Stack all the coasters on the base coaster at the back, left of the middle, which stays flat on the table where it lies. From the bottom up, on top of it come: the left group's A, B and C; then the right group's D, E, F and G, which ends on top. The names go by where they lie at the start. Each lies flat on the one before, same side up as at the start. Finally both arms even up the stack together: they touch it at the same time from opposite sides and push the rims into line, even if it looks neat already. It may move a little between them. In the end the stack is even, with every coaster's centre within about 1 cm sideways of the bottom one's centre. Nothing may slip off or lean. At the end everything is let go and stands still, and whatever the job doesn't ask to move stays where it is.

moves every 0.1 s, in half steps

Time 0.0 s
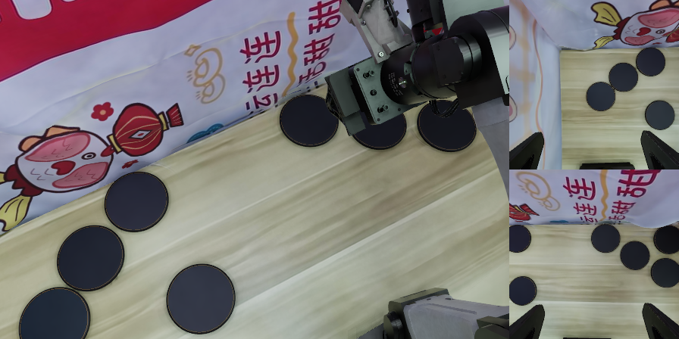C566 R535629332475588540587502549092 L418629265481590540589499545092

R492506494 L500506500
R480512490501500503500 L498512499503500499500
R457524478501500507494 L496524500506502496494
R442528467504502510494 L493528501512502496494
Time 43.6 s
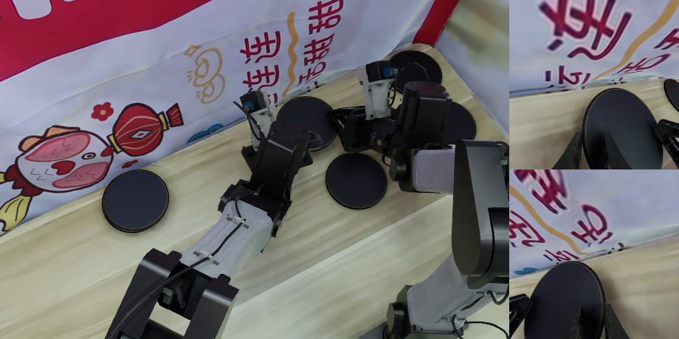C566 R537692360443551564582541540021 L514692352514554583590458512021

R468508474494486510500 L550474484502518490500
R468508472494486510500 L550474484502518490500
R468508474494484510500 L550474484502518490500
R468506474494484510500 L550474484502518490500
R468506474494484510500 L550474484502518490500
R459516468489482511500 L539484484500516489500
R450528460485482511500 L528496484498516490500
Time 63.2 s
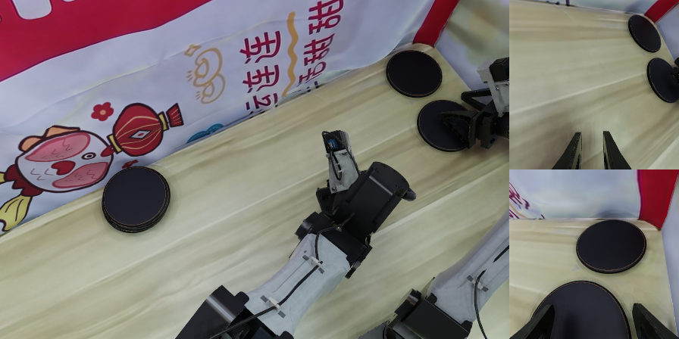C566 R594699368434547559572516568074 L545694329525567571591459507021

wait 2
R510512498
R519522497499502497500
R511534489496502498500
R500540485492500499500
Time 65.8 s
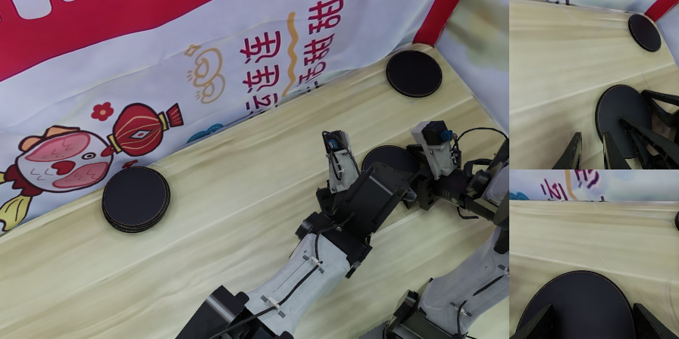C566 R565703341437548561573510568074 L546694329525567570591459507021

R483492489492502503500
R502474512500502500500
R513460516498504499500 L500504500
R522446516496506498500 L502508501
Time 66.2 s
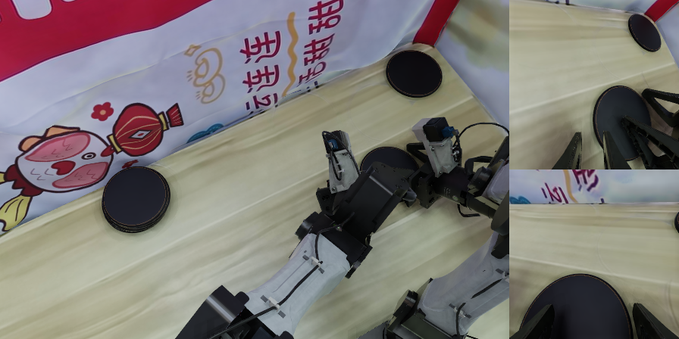C566 R565700342436549560573512567074 L546694329525567570591459507021

R532446502483516504480 L504508502
R541454489469526507480 L506504500
R550470478457536510471 L510498502
R555484473452538510480 L514496504
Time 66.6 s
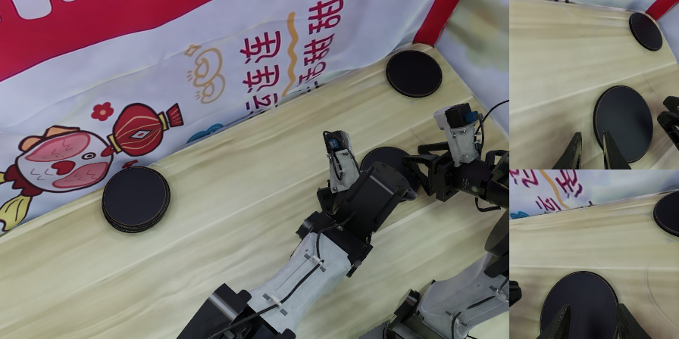C566 R571694340440555558579528555040 L546695330525567570591459507021

R546502474454536511479 L514506502
R538514477459530509488 L513516499
R520520482472522506492 L509524499
R512524488481514503500 L506526500
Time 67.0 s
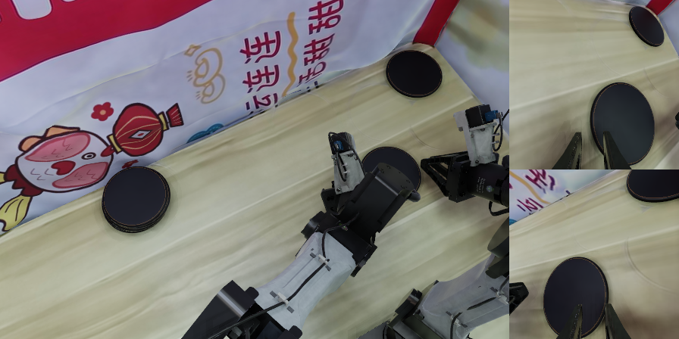C566 R577695337445563556584540538022 L548698330525568569591460507021

R502520490486510503500 L506514502
R498516490490506502500 L506502502
R496510490492504503500 L506494502
R494508489492504503500 L506492502
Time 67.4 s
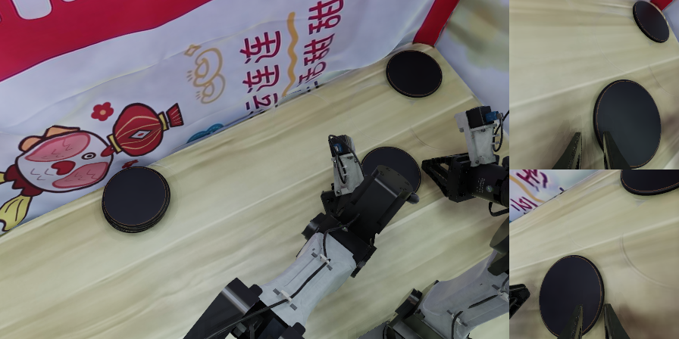C566 R577697337446564555584541535021 L548700329525568569591460507021

R494508489492504503500 L503494503
R493506491492504503500 L503494503
R493506491495502502500 L502496501
R493504491
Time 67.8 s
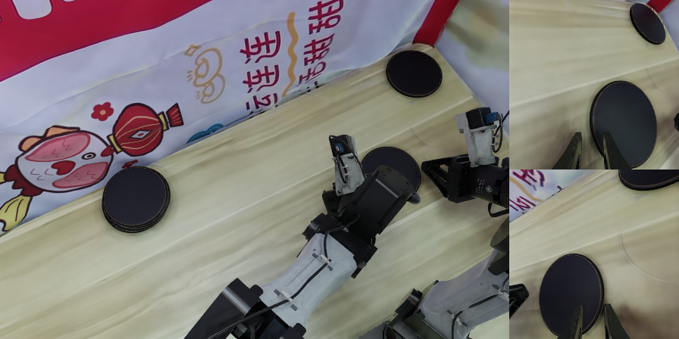C566 R577697337446565554584542533021 L549699330525567570591459507021

R494502493
R497500497 L497500503
L495500502
hold
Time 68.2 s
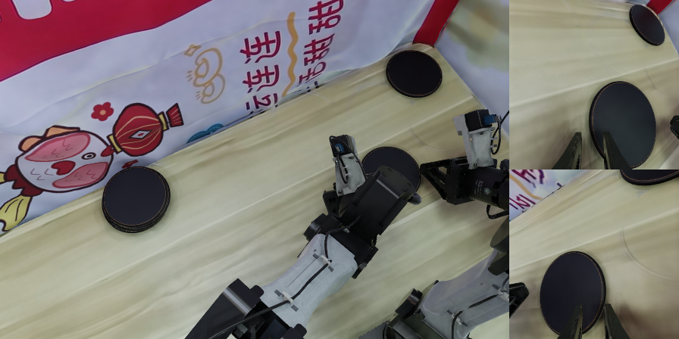C566 R577698336446565554584543533021 L549699330525567570591459507021

hold
hold
hold
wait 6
R501506518 L497504512
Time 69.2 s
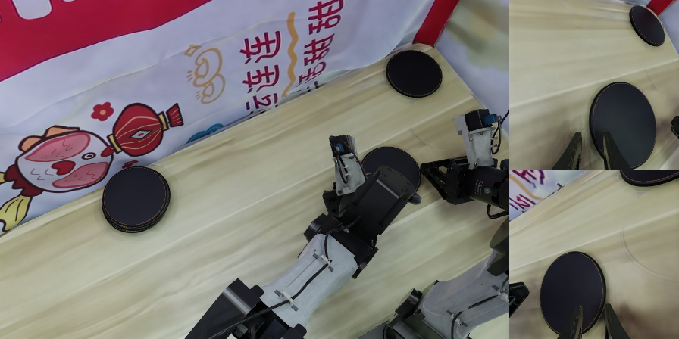C566 R577698336446565554584542533021 L549699330525567570591459507021

R503512534502498496500 L494506526
R497530523498498499500 L490532513497500503500
R487546505491498505500 L482554501493500506500
R486544496491500505500 L486552496493502506500
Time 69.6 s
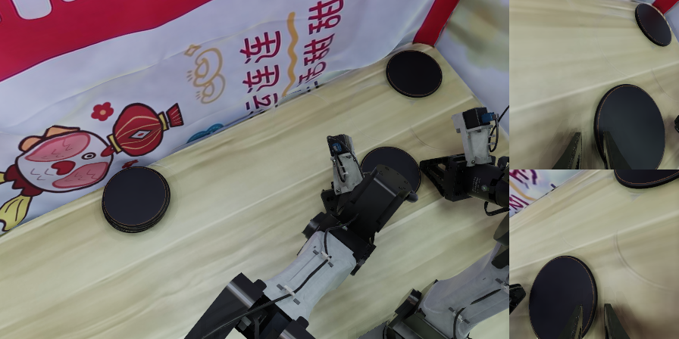C566 R577701338448565555585541533021 L548702332524567570591459508021

R484538496493498506500 L490546494493502506500
R485534494490498502500 L496540494493504506500
R487536490489498500500 L502542496491504505500
R482526490490498498500 L513546490491506505500
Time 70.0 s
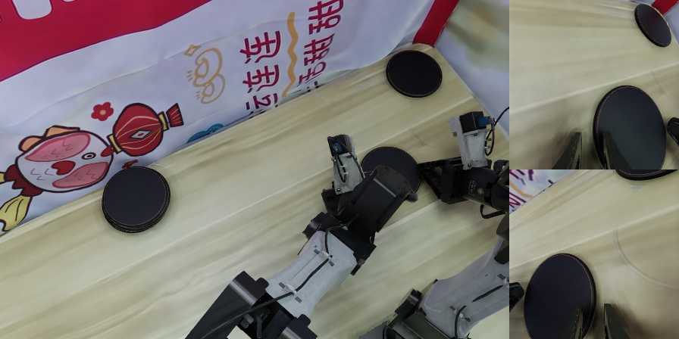C566 R577702338447564555585541533021 L549702332524566571590458508021

R475520487491498496500 L522550483489508506500
R471520486489498500500 L526548478488510504500
R472520484488498504500 L529544473488514502500
R473516487491496507500 L539532469488516497500
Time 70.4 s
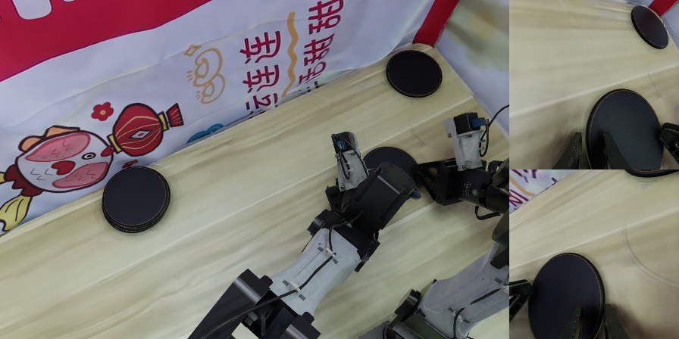C566 R575702338447565555585542533021 L551702334525565572590458507021

R466514488494494510500 L549520466490518494500
R470492498499494508500 L549460475498518488500
R475470507503494508500 L547400485505516483500
R465464501502494510500 L532406476502516486500
